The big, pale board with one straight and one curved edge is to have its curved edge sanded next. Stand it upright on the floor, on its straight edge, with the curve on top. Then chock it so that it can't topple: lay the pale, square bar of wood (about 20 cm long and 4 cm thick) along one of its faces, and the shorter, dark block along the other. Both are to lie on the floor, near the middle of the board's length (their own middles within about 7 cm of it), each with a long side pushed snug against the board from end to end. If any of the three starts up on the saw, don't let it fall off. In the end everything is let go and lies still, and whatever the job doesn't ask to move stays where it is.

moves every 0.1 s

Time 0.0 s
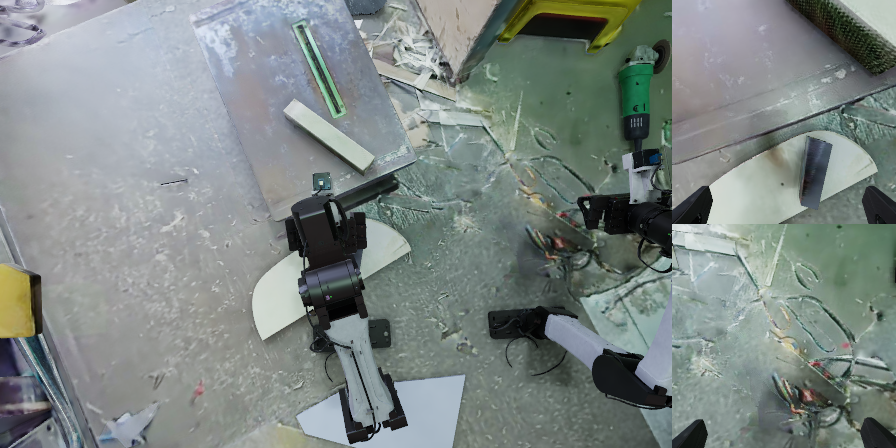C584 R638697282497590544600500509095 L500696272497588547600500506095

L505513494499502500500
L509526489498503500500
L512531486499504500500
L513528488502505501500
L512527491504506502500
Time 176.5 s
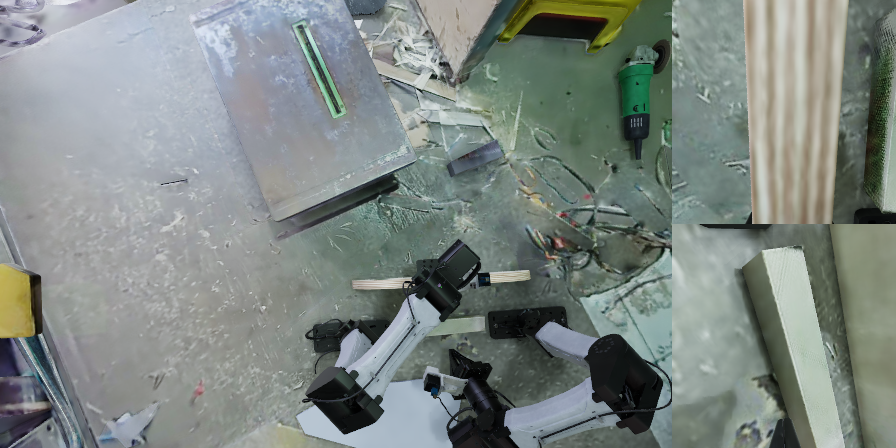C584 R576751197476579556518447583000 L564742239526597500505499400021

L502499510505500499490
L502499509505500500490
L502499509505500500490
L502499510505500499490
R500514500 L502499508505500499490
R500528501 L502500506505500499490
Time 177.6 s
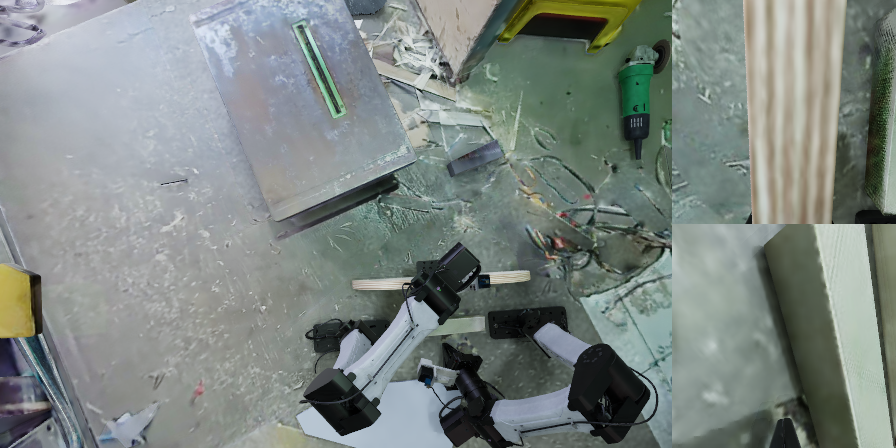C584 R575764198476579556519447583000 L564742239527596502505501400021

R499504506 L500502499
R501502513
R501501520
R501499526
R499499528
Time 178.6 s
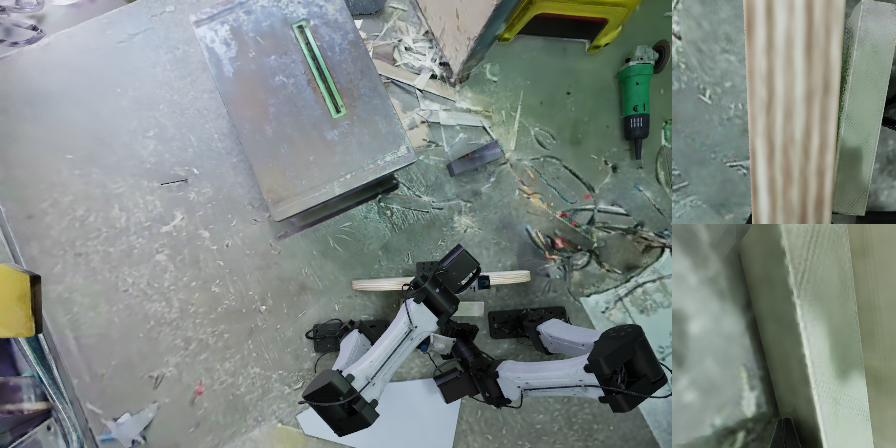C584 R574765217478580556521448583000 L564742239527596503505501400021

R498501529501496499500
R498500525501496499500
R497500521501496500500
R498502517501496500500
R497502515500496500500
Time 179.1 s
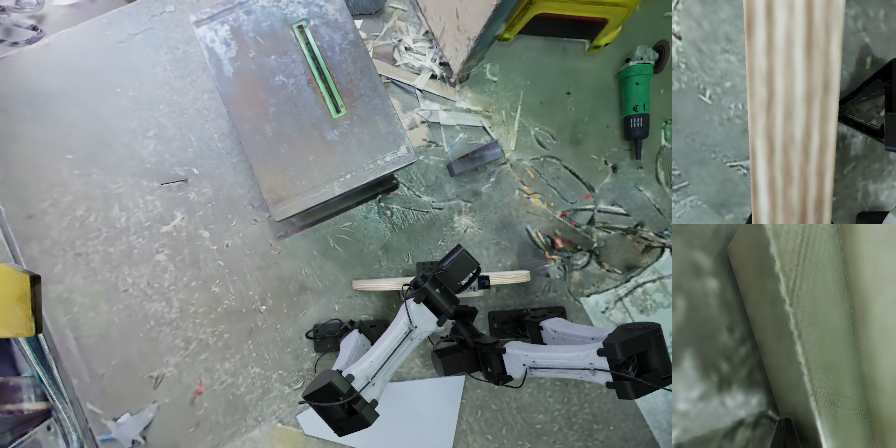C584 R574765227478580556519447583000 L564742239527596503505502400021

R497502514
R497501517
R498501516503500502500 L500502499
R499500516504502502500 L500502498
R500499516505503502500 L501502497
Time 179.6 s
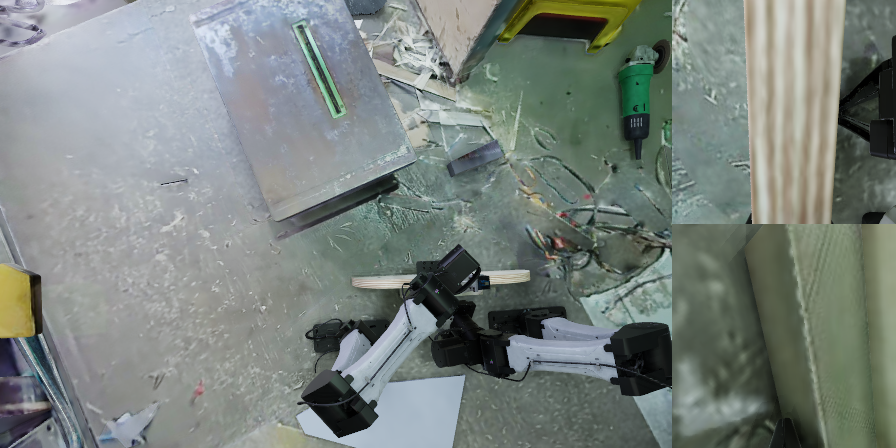C584 R573765228477583551513451586000 L564742240527596505504504400021

R500499514505504503500 L501502497
R501499512505504503500 L500502497
R501499510506504503500 L500502497
R501499507506504503500 L500502497
R501499504506505503500 L500502497
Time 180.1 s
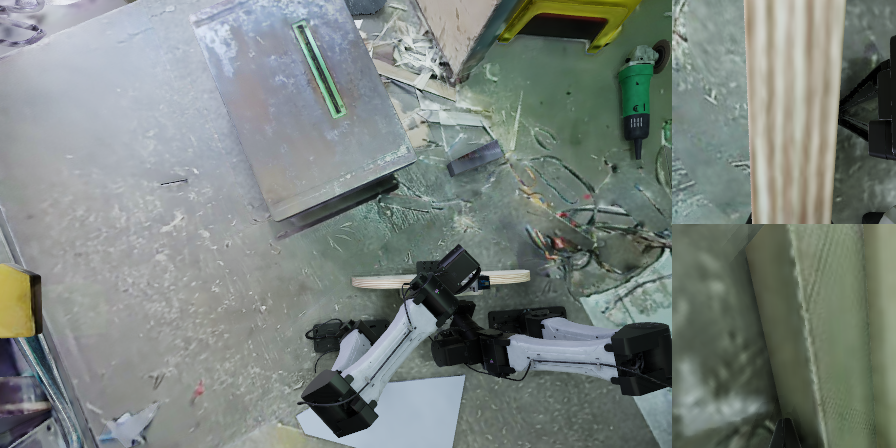C584 R573766228477583551513451586000 L564742240527596505504504400021

R501499502506504503500 L500502497
R501499503505504503500 L500502497
R502499504504503502500 L500502497
R502499504503503502500 L500502497
R502499504503502502500 L500502497
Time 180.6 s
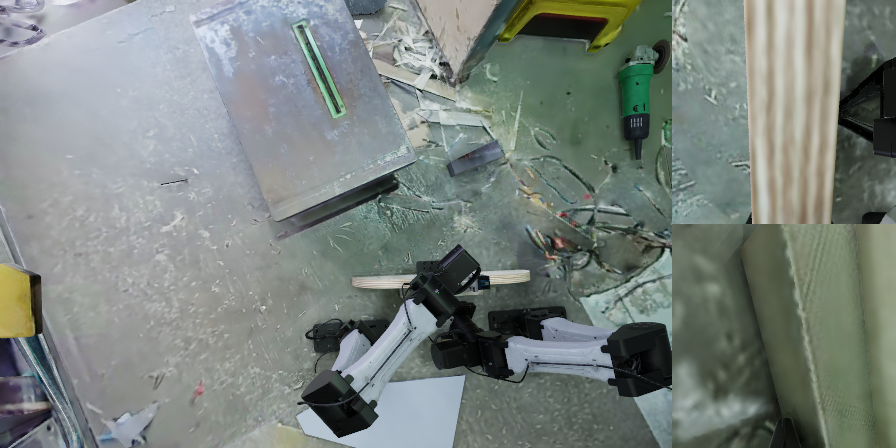C584 R573766228477582553516449585000 L564742240527596505504504400021

R502499503503502501500 L500502497
R502499503503502501500 L500502497
R502499504503502501500 L500502497
R502499504503502501500 L501502497
R502499503503502501500 L501502497
R502499503503502501500 L500502497
R502499504503502501500 L500502497
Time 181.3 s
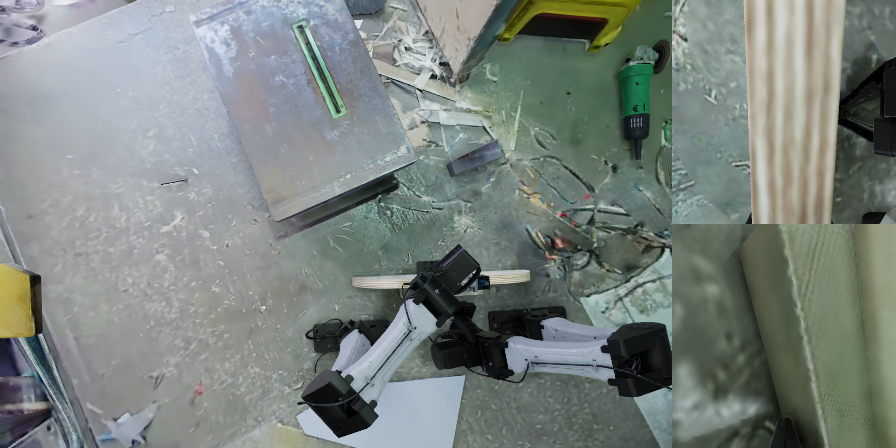C584 R573765228477581553516449585000 L564742240527596505504504400021

R502499504503502501500 L500502497
R502499504503502501500 L500502497
R502497495502501501500 L500502497
R502495486 L500502497
R501494479500500500500 L500502497
R499494474 L500502497
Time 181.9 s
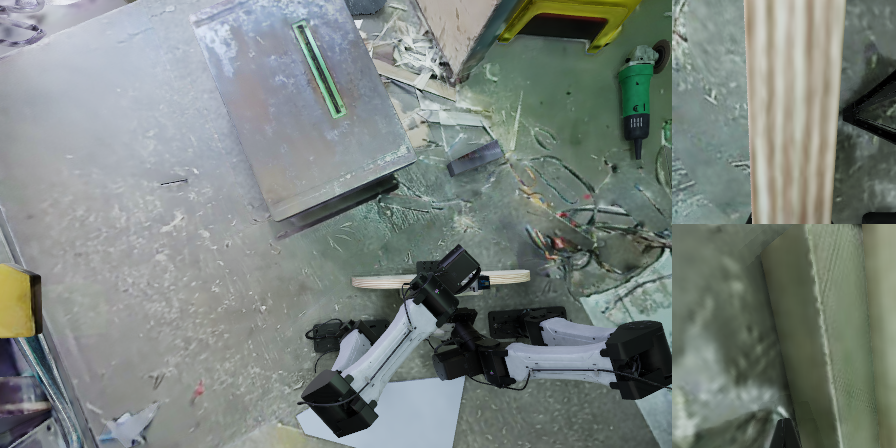C584 R573764223476580554514448584000 L564742240527596505504504400021

R512481470493497501500 L500502497
R525469465488493501500 L500502497
R537459471484491500500 L501502497
R543456478482491498500 L501502497
R548459497483494495500 L501502497
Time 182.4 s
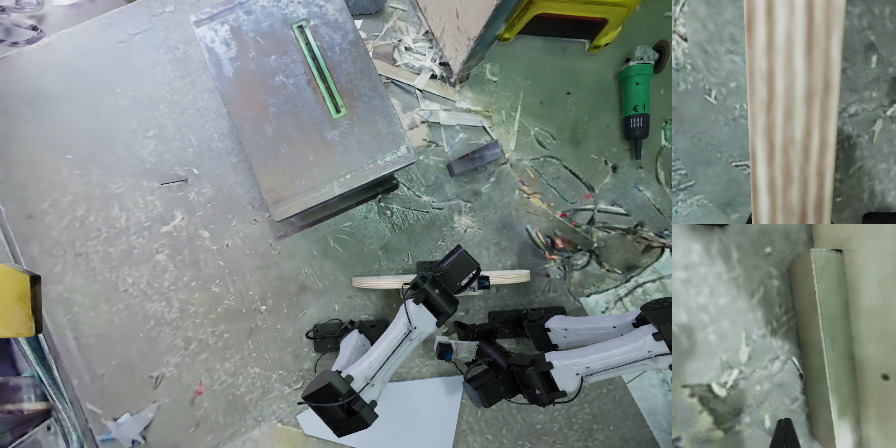C584 R580748214464585539508461592000 L564742240527596505504504400021

R551461510484496492500 L500502497
R547465521488498493500 L500502497
R543468524491499494500 L500502497
R537474520494498495500 L500502497
R531476516495497496500 L500502497
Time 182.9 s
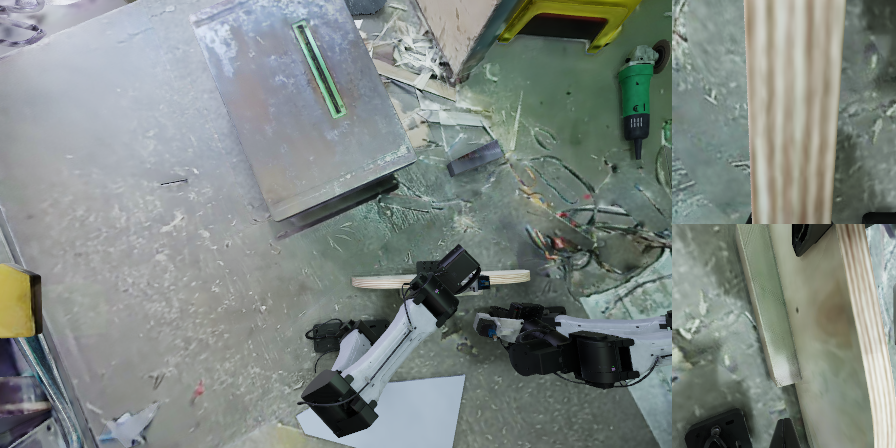C584 R596731226466588533518471594000 L564742240527596505504504400021

R524478512497495498500 L500502497
R520478510498495499500 L500502497
R514478508499494500500 L500502497
R510478507500493501500 L500502497
R504478509500492501500 L500502497
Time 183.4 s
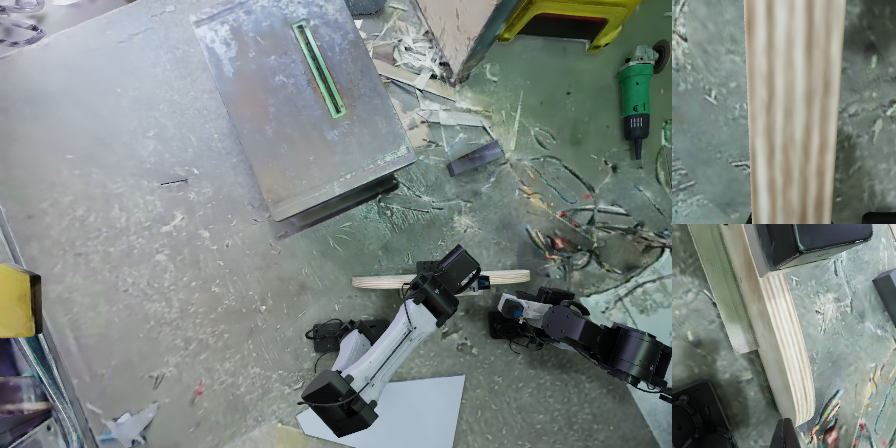C584 R606722235471588538525469592000 L564742240527596505504504400021

R499479510500492501500 L500502497
R493480516499490500514 L500502497
R487483521498489500508 L500502497
R484487530497489501517 L500502497
R480488535497487503511 L500502497
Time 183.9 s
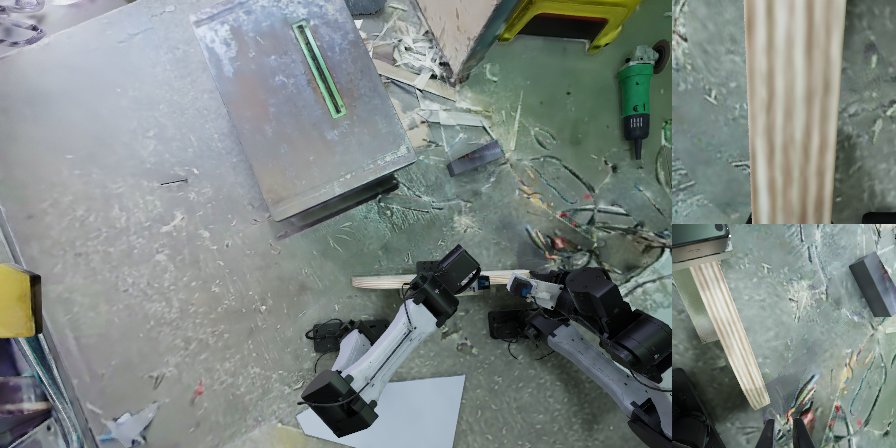C584 R609717245479591536526470592016 L564742240527596505504504400021

R478488533498487505508 L501502497
R479489536499487506515 L501502497
R480491538500487507515 L500502497
R483493543499489508508 L500502497
R483494533500490508500 L500502497
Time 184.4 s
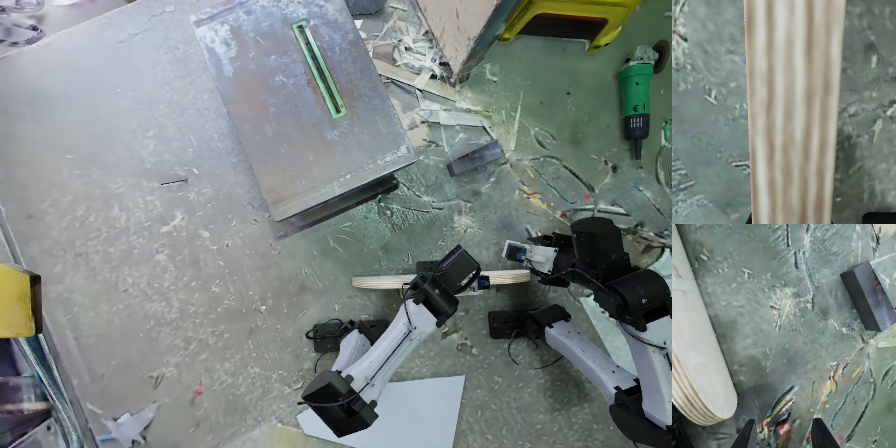C584 R608716260479594527520477595035 L564742240527596505504504400021

R484496533500490509514 L500502497
R486497535501490509514 L500502497
R487497542500491510507 L500502497
R487498534500492509500 L500502497
R486501533500491509514 L500502497
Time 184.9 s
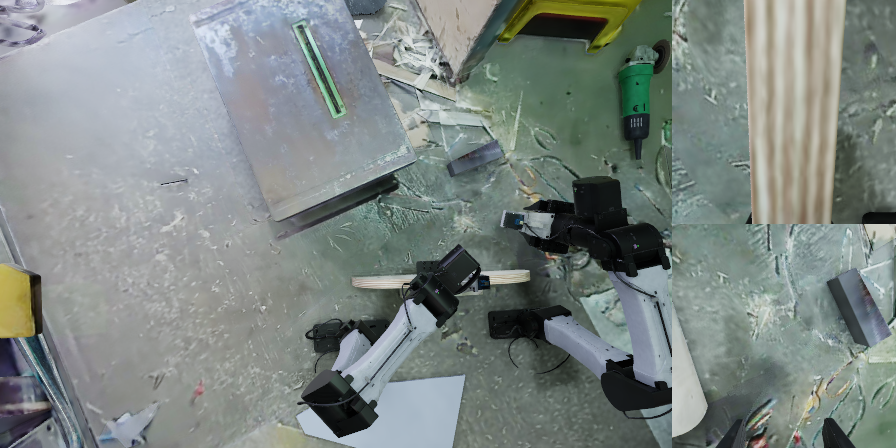C584 R608719274476595521515482597051 L564742240527596505504504400021

R487502535500490509514 L500502497
R488504542499491509508 L500502497
R488504533499492509500 L500502497
R486506531499491509514 L500502497
R484507532499491509514 L501502497
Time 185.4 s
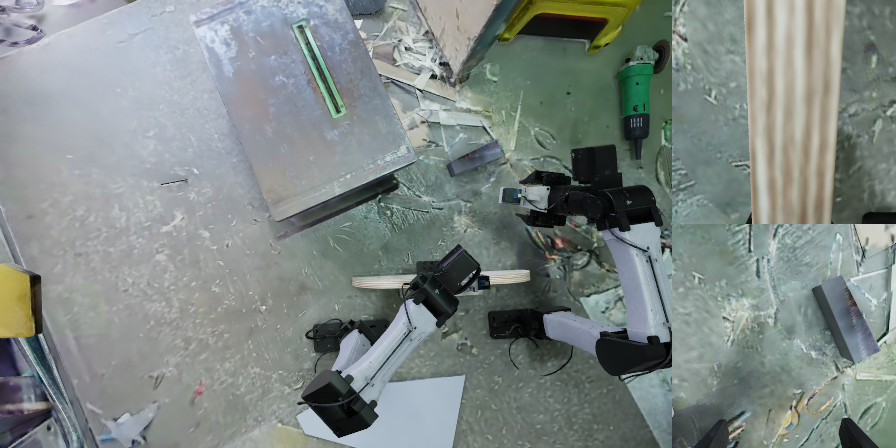C584 R608723287472595516509486599072 L564742240527596505504504400021

R484511539498491509508 L501502497
R485510530498492508500 L500502497
R484513528497492508514 L500502497
R482514528497492508514 L500502497
R480519533496491509508 L500502497
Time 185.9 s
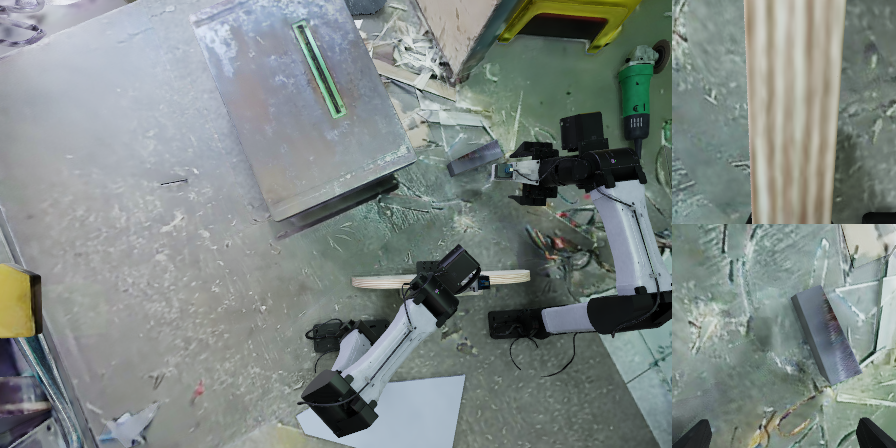C584 R606729301470595509501490600089 L564742240527596505504504400021

R482517522495493508500 L500502497
R480519520495492508500 L500502497
R478519520496492508500 L500502497
R476523523495491508500 L500502497
R478522516494493507500 L500502497
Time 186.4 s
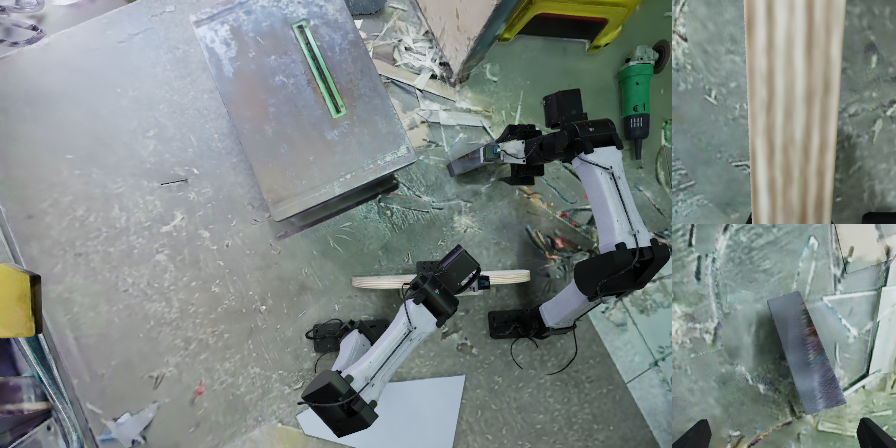C584 R603739312469595503495495600090 L564742240527596505504504400021

R477521510494493507500 L500502497
R477516505495493507500 L500502497
R477515504495494507500 L501502497
R478515502495495507500 L501502497
R479513500494495507500 L500502497
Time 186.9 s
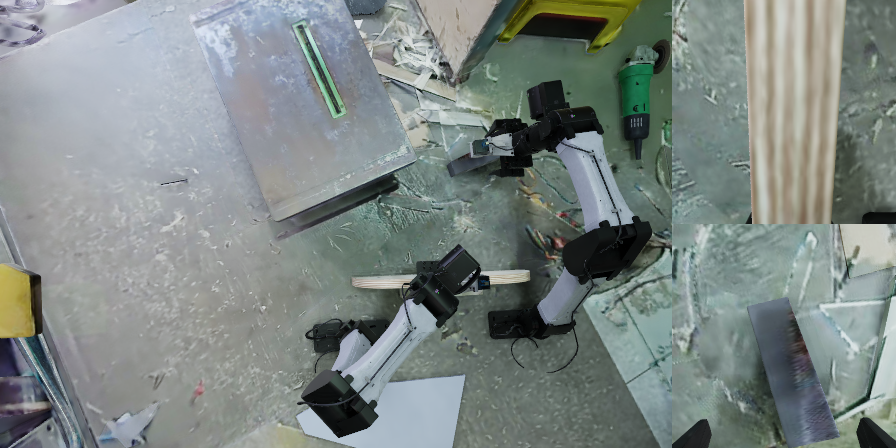C584 R600746316469595498489498599090 L564742240527596505504504400021

R480510499495496507500 L500502497
R481508500496496507500 L500502497
R481509498495496507500 L500502497
R481509499495496507500 L500502497
R481510498495496507500 L500502497
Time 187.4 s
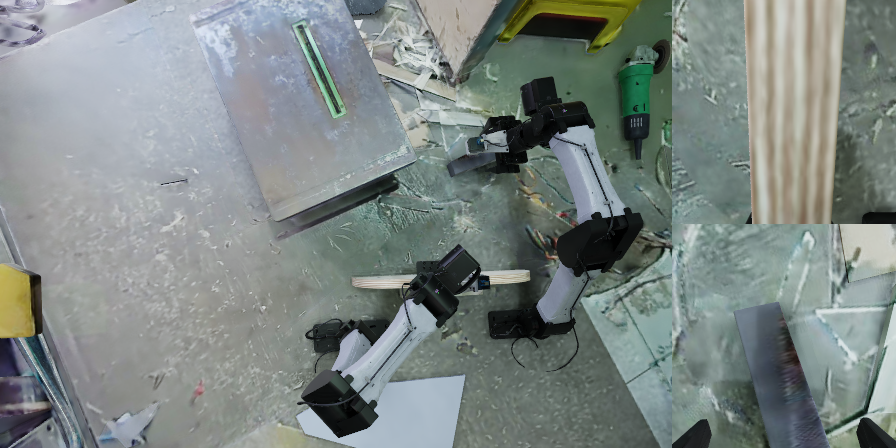C584 R599749319469595496487499599090 L564742240527596505504504400021

R482508495495497507500 L501502497
R483505494495497507500 L500502497
R484502494496498507500 L500502497
R484502494496498507500 L500502497
R484502493496498507500 L500502497
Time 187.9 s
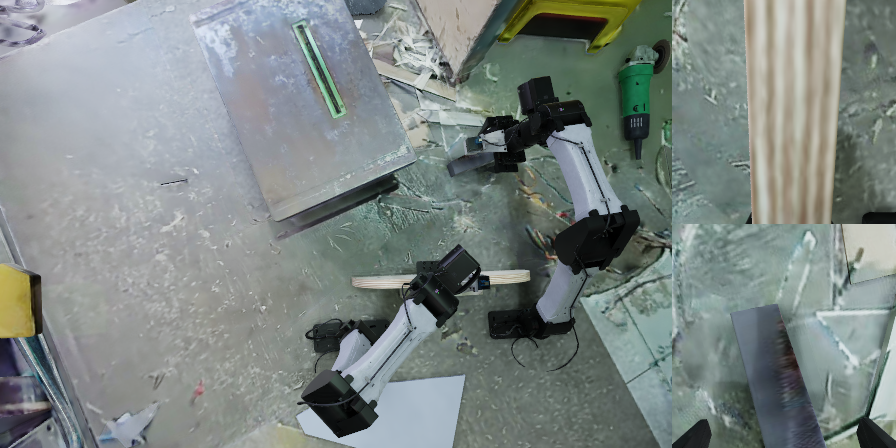C584 R599750319469595496486500599090 L564742240527596505504504400021

R484502493496498507500 L500502497
R485502493496498507500 L500502497
R485502493496498507500 L501502497
R484503493496498507500 L501502497
R484503493496498507500 L500502497
R485502493496498507500 L500502497
R485502493496498507500 L500502497
R485503493496498507500 L500502497
R485502493496498507500 L500502497
R484517492496493507500 L500502497
R483532491495488507500 L500502497
R483534490495488506500 L500502497
R482537490495490506500 L501502497
R482533491496493506500 L501502497
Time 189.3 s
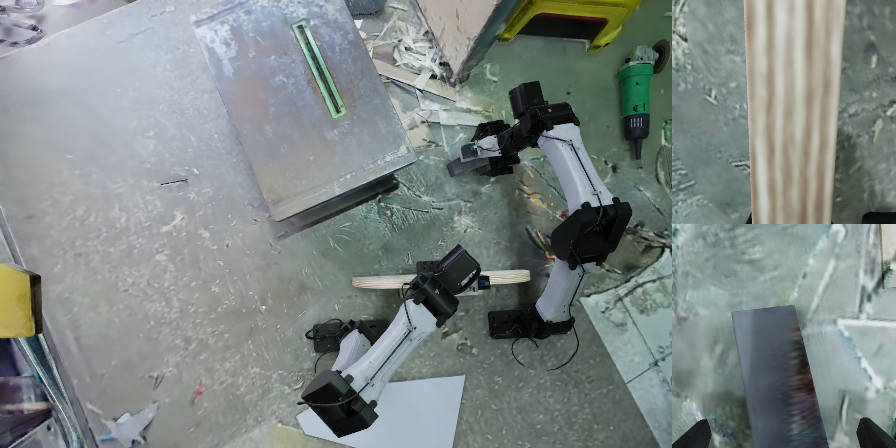C584 R598759318469595491477502597090 L564742240527596505504504400021

R483530494497495507500 L500502497
R483530494497497507500 L500502497
R484527494497498507500 L500502497
R485521494497498507500 L500502497
R484513495497498507500 L500502497
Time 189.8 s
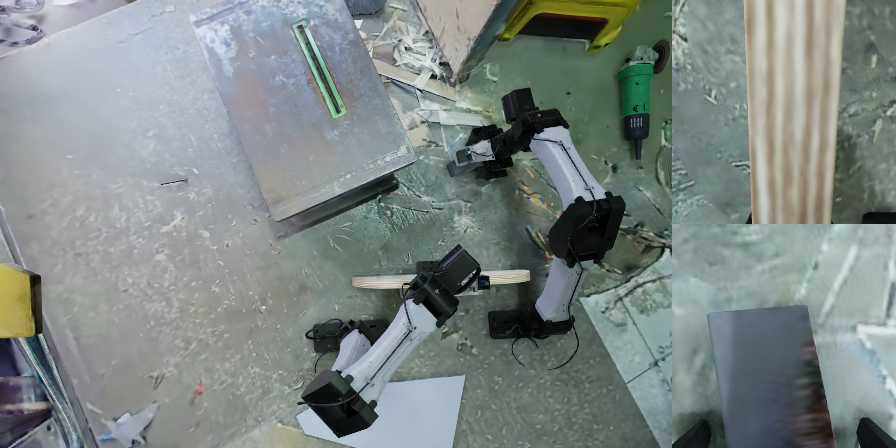C584 R597766318469595491475501597090 L564742240527596505504504400021

R484510494497498507500 L500502497
R485509492496498506460 L500502497
R485508491495499506460 L500502497
R485508490495499506460 L500502497
R486508490495499506460 L501502497
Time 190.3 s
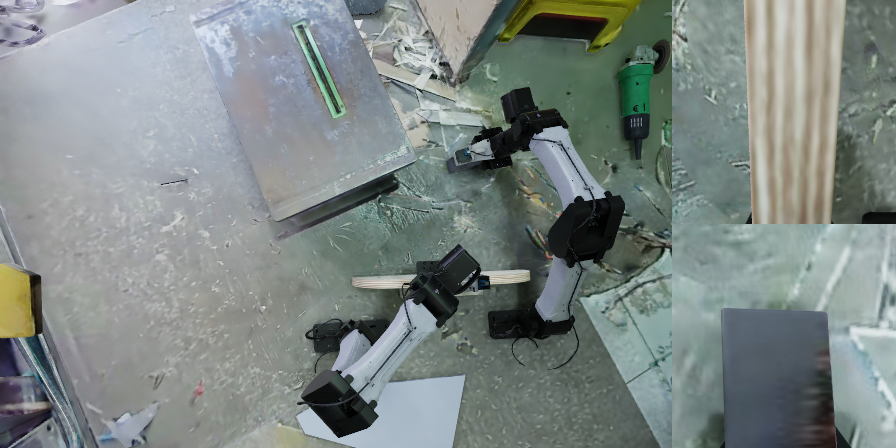C584 R597766319469595492474499597044 L564742240527596505504504400021

R486509489494499506460 L500502497
R487508489494499506460 L500502497
R486508489494499506460 L500502497
R486488488494499506490 L501502497
R485467487494500506490 L501502497
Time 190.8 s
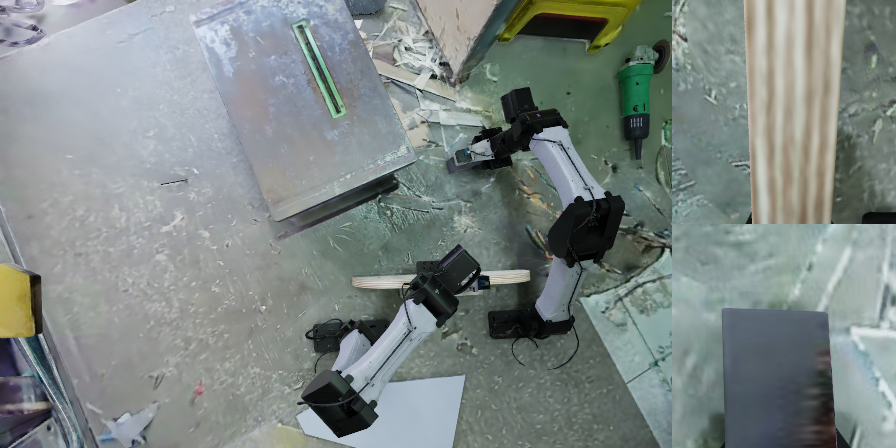C584 R597765319469595491474500597044 L564742240527596505504504400021

R479462475495501506490 L500502497
R472463465496502506490 L500502497
R473472464496502506490 L500502497
R471478463497503507490 L500502497
R471486463498505507490 L500502497
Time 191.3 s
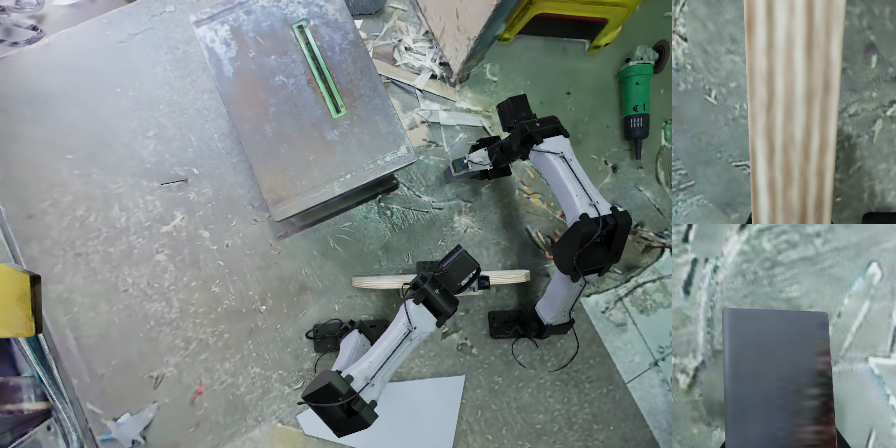C584 R592758308470595489475504597044 L564742240527596505504504400021

R470492458498506507490 L500502497
R465490460500506507490 L500502497
R463489464502506508490 L500502497
R464489465502507508490 L500502497
R466491465502507508490 L500502497
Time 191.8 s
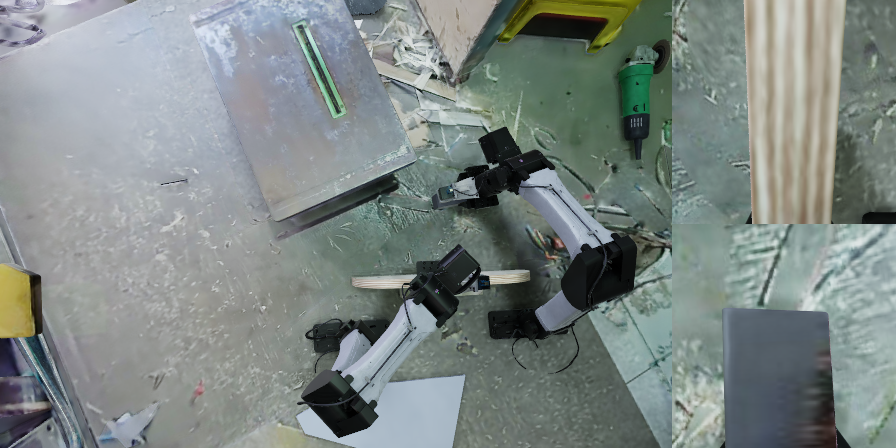C584 R584759291470595489479505598044 L564742240527596505504504400021

R467491464501507507490 L500502497
R468492467501507507490 L501502497
R474491477501506507490 L501502497
R478492481501506507490 L500502497
R481493483500506506490 L500502497
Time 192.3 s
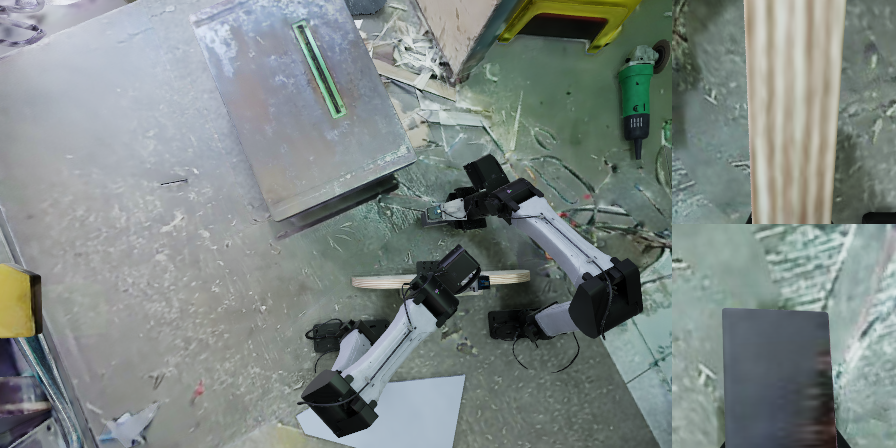C584 R577758280469595492484504599044 L564742240527596505504504400021

R481493481500504506490 L500502497
R481493482500503506490 L500502497
R483493485500503506490 L500502497
R485493487500503506490 L500502497
R485493488499502506490 L500502497
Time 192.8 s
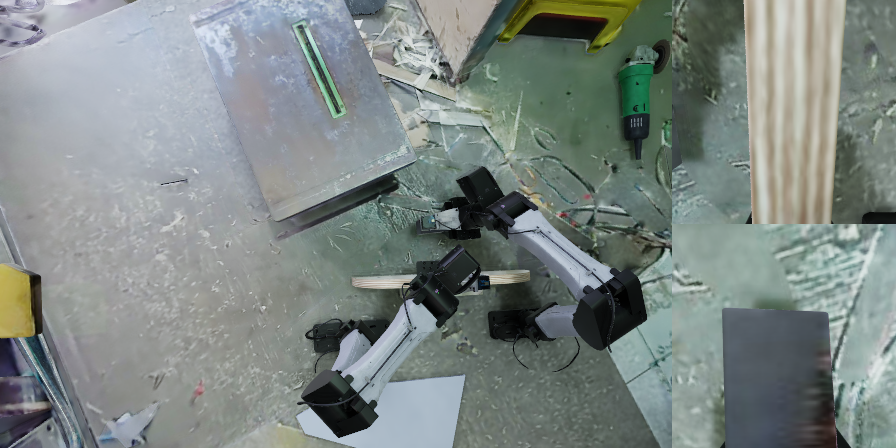C584 R574759275468595493487503599044 L564742240527596505504504400021

R486493488499502506490 L500502497
R486493488499501506490 L500502497
R487493487499501506490 L501502497
R487492490500501506490 L501502497
R489492493500501506490 L500502497
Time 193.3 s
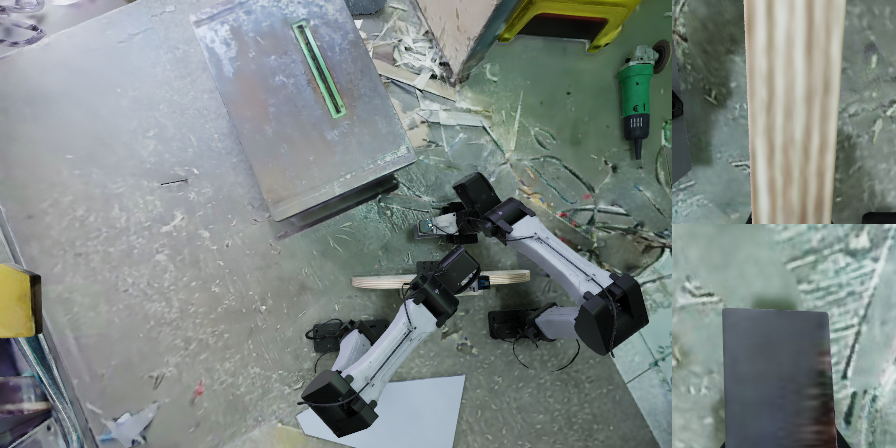C584 R572759272468595494489503599044 L564742240527596505504504400021

R490492494500500506490 L500502497
R490493495499500506490 L500502497
R490493494499500506490 L500502497
R490493494499500506490 L500502497
R491493494499499506490 L500502497
R490493494499499506490 L500502497
R491493494499499506490 L500502497
R491493494499499506490 L500502497
R490493494499499506490 L501502497
R490493494499499506490 L501502497
R491493494499499506490 L500502497
R493504488499499506490 L500502497
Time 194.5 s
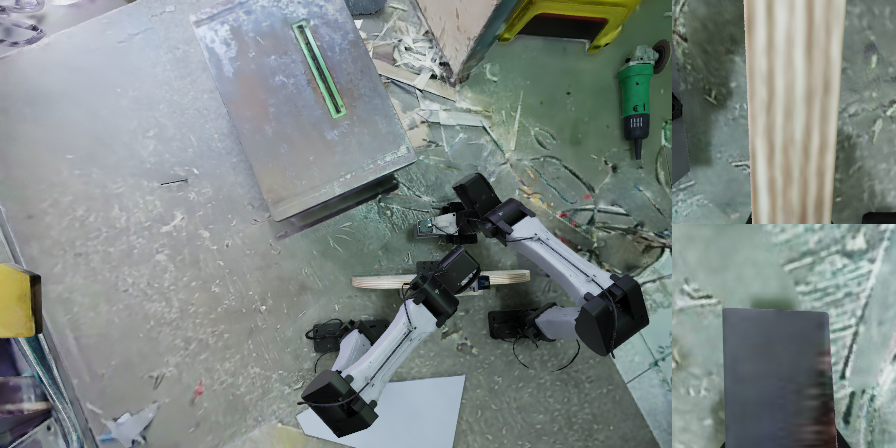C584 R572759272468595495490502599044 L564742240527596505504504400021

R496515482499499506490 L500502497
R496520481499499506490 L500502497
R492517486500499506490 L500502497
R487510496502499508490 L500502497
R486508500502500508490 L501502497
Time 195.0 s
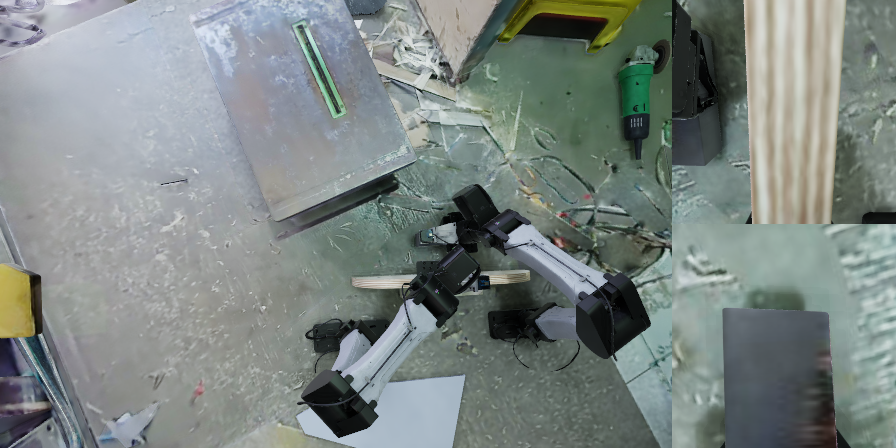C584 R575766267469595493490504599044 L564742240527596505504504400021

R486507499501500507490 L500502497
R487507499500499507490 L500502497
R487506499500499507527 L500502497
R487506499500499507527 L501502497
R487506499500499507524 L500502497
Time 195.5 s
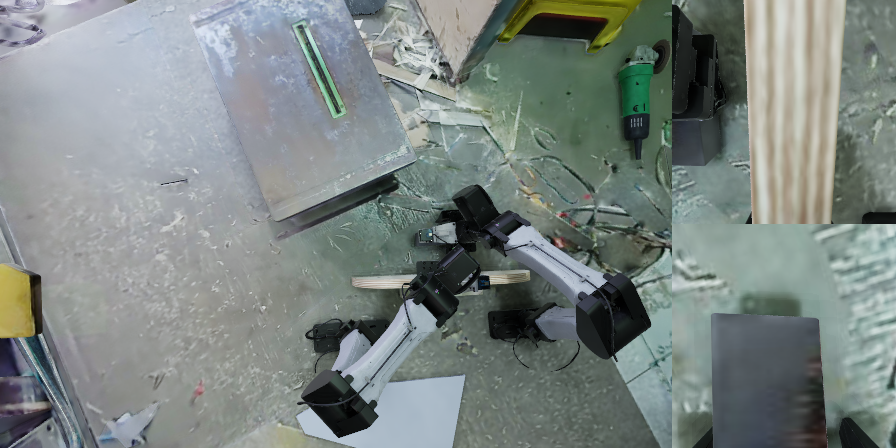C584 R574767268467594496490501600069 L564742240527596505504504400021

R489504495498499505500 L500502497
R491504493497499504500 L500502497
R492505491496499504500 L500502497
R493505491496499504500 L500502497
R493486491495499503500 L500502497
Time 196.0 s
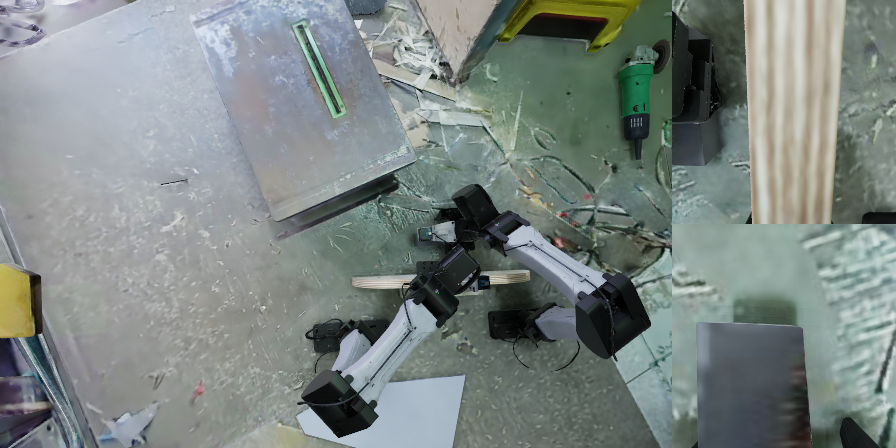C584 R573767269466594498490499600070 L564742240527596505504504400021

R493466492495499503500 L500502497
R492456496492502503491 L501502497
R491453499490505503491 L500502497
R494466498483509502477 L500502497
R496479495477513501482 L500502497
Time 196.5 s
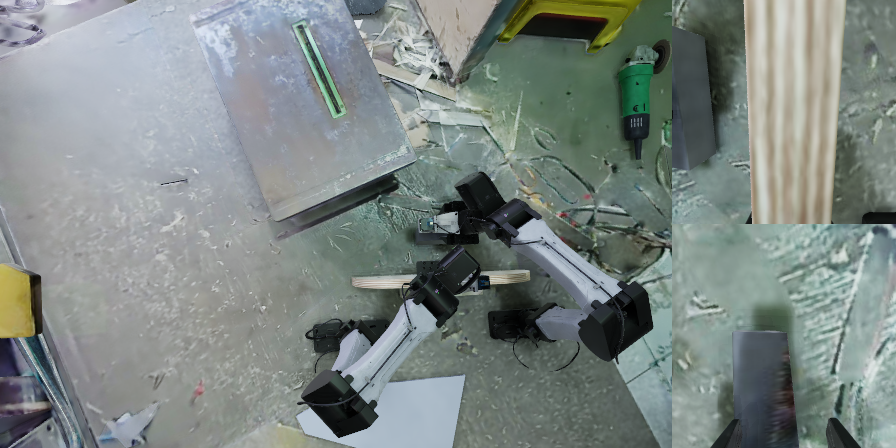C584 R571753273467594495495503600048 L564742240527596505504504400021

R498491495473516500479 L501502497
R498499493470517499488 L500502497
R498500494470517499485 L500502497
R497500496471518500491 L500502497
R497500497471518501486 L501502497
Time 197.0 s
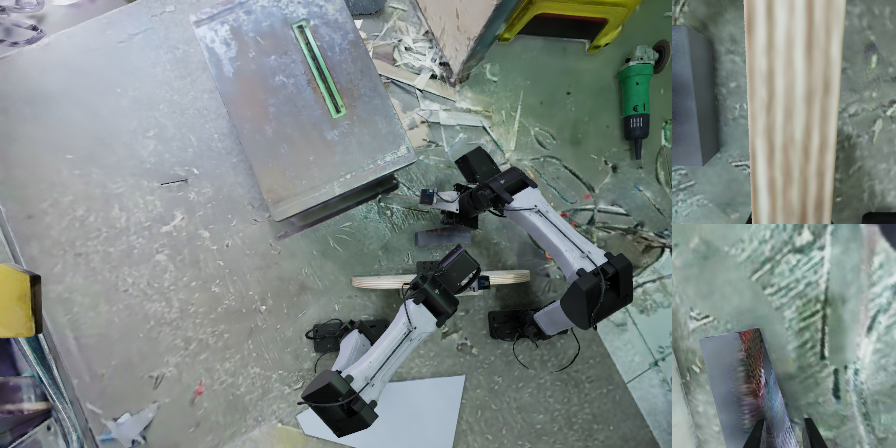C584 R573753278469592478517528594022 L564742240527596505504504400021

R497500497471519501490 L500502497
R496500498471519501488 L500502497
R495499498471519501493 L500502497
R494504496474517501490 L500502497
R494508494476515501495 L500502497
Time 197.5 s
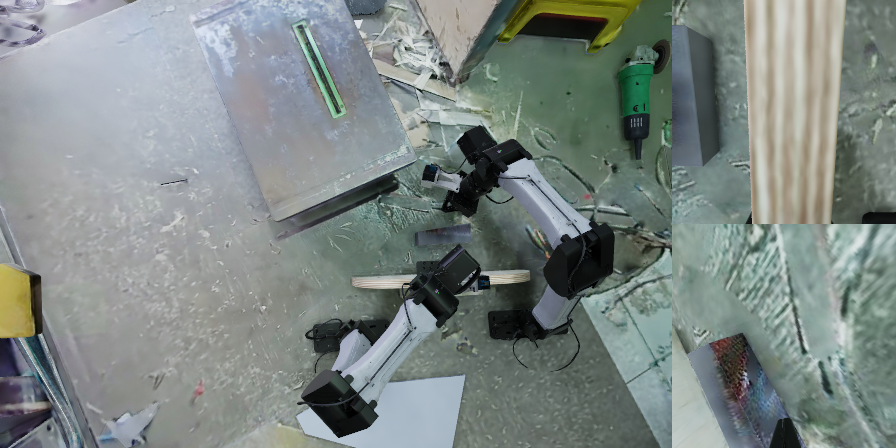C584 R574756283466586462537549579000 L564742240527596505504504400021

R493519490481510502500 L500502497
R492527490486507504500 L501502497
R491527490490505505500 L500502497
R491526490493504505500 L500502497
R491517492494504505500 L500502497
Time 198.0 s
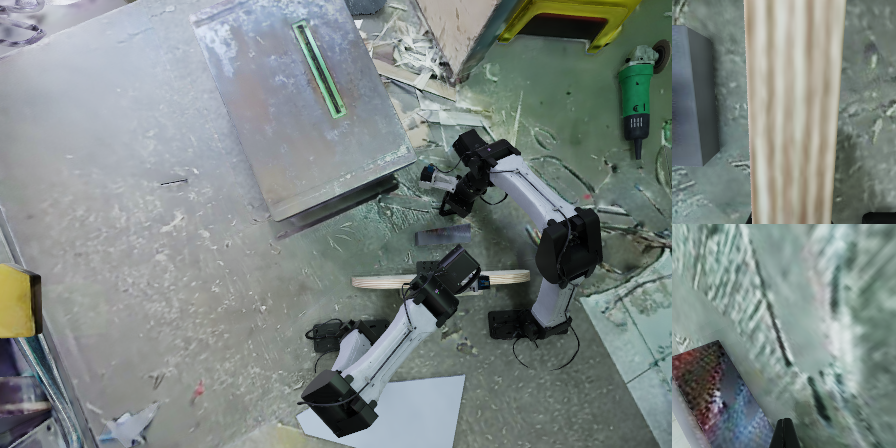C584 R575765282466583456542555572000 L564742240527596505504504400021

R491509492495503505500 L501502497
R491504490495503505500 L500502497
R491502486494503505500 L500502497
R492500480494503505500 L500502497
R492496477495503506500 L500502497
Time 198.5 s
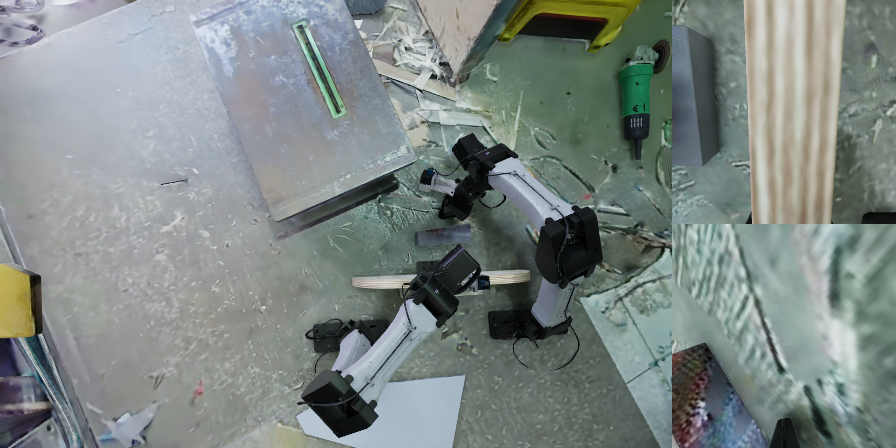C584 R575768279465582455543557570000 L564742240527596505504504400021

R492494473496502506500 L500502497
R491494471497502505500 L500502497
R490494469497501505500 L500502497
R490493468498501505500 L500502497
R491493466497501505500 L501502497
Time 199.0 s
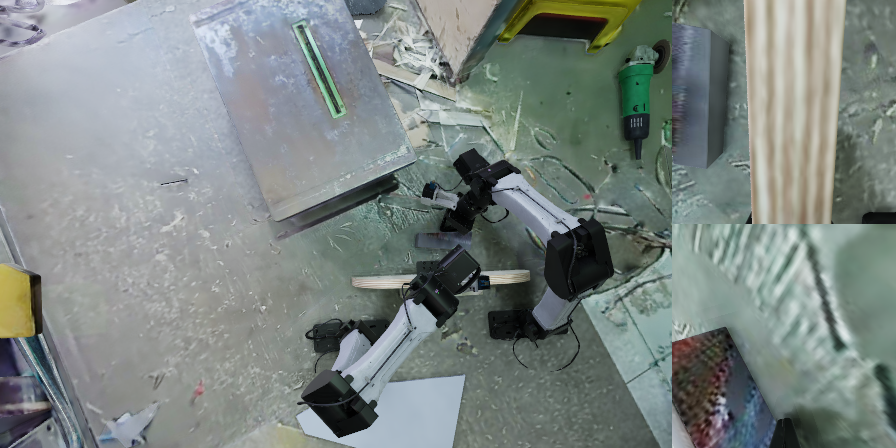C584 R576768270465582455543557570000 L564742240527596505504504400021

R491493465496502505500 L501502497
R491493465496502505500 L500502497
R491493464496502505500 L500502497
R492492466494502504500 L500502497
R492492467492502504500 L500502497
